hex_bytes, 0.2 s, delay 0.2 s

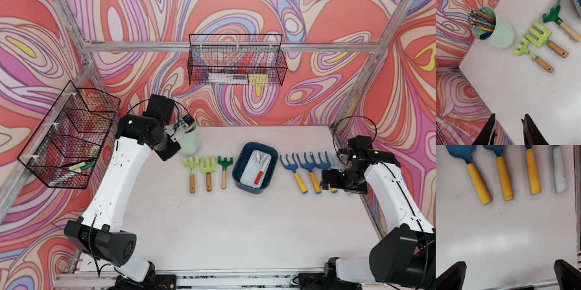R 419 723 404, 4 97 22, 99 0 -17, 96. L -166 579 476, -2 86 52, 63 41 -65, 31. Camera 899, 0 77 64, 100 0 0

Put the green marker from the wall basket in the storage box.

80080080080080080000161C6C06CC8AE80088DAD2
